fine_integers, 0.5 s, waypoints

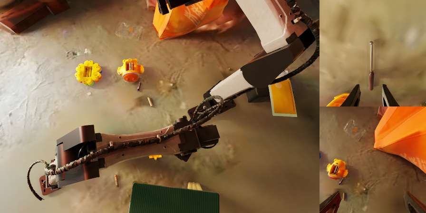R 284 -255 304, 47 -1 -88, 0 -100 1, 93. L -84 -98 29, 0 2 -100, -86 -51 -1, 34. Camera -122 -20 701, 30 -13 -94, -42 -91 -1
28406,-25529,30381,30376,-4,7666,9320,-8363,-9772,2852,-27102,15505,124,3396

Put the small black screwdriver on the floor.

28407,-25530,30384,30375,-5,7668,9320,-8323,-9870,1014,-27220,15512,79,3306
